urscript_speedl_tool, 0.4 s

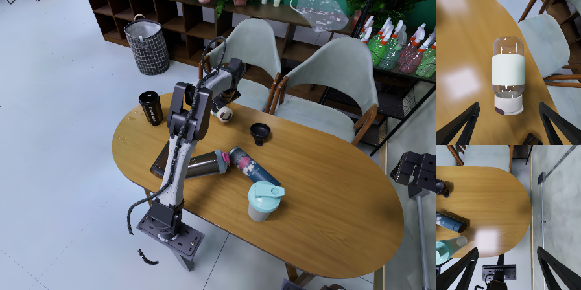R 434 399 221, 23 88 42, 89 -2 -45, 93. L 17 608 729, -14 86 50, 79 -21 58, 93. Camera 714, 0 78 63, 100 0 0

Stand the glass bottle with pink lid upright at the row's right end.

speedl(in_tool([0.000, 0.000, 0.000, 0.00, 0.00, 0.00]), a=5) # right
rq_move(0) # right
speedl(in_tool([0.000, -0.001, 0.000, 0.00, 0.00, 0.00]), a=5) # left
rq_move(0) # left
